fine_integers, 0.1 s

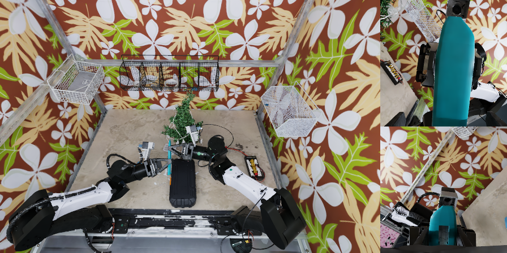R 230 -3 307, 15 99 8, 62 -3 -79, 30. L 187 5 274, 28 -94 18, -51 1 86, 75. Camera -141 -85 890, 64 1 -77, 1 -100 0
23042,-276,30711,-14724,-3831,-6515,3024,18701,476,27430,14176,-1553,6648,7478

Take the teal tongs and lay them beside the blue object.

22605,-488,31790,-14429,-3995,-6778,0,18800,298,28463,13924,-1655,6843,3304
